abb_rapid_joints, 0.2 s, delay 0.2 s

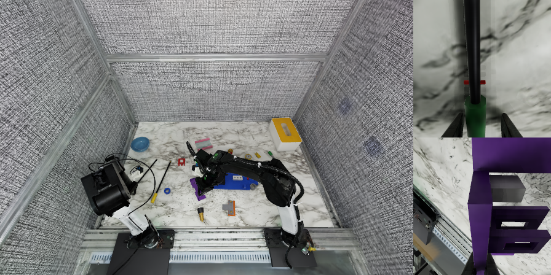R joints 54 119 92 -55 -31 25, 183 88 86, -33 40 -85, 42 -75 -51, 8. L joints 34 99 54 -46 -2 60, 223 461 13, -4 0 -100, -45 -90 1, 36. Camera -138 52 897, 64 0 -77, 0 -100 -1
T_ROB_R: MoveAbsJ [53.7,118.5,92.0,-55.1,-30.6,24.7], vmax, fine, tool0;
T_ROB_R: g_MoveTo 8.0;
T_ROB_L: MoveAbsJ [34.1,99.4,54.1,-46.0,-1.8,60.4], vmax, fine, tool0;
T_ROB_L: g_MoveTo 36.3;

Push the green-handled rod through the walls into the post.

T_ROB_R: g_MoveTo 0.0;
T_ROB_L: MoveAbsJ [34.1,99.0,53.7,-44.4,-2.1,60.4], vmax, fine, tool0;
